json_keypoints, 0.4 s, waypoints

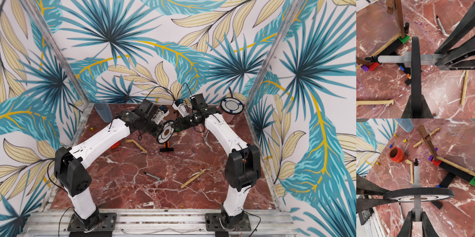R 394 -56 225, 19 72 -66, 63 -61 -48, 14. L 372 10 216, 37 -42 -83, -64 -76 11, 9. Camera -110 -60 911, 63 -2 -78, 0 -100 2
{"right": {"points": [370.7, -142.7, 304.3, 383.1, -45.6, 232.8, 404.8, -66.6, 216.4]}, "left": {"points": [327.7, 60.7, 315.3, 363.1, -1.3, 217.8, 381.4, 20.8, 214.7]}}

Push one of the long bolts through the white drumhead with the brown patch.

{"right": {"points": [383.5, -137.1, 308.7, 398.7, -45.1, 232.6, 411.8, -57.0, 223.3]}, "left": {"points": [325.2, 54.0, 317.8, 361.6, -8.6, 221.6, 374.9, 6.2, 219.1]}}
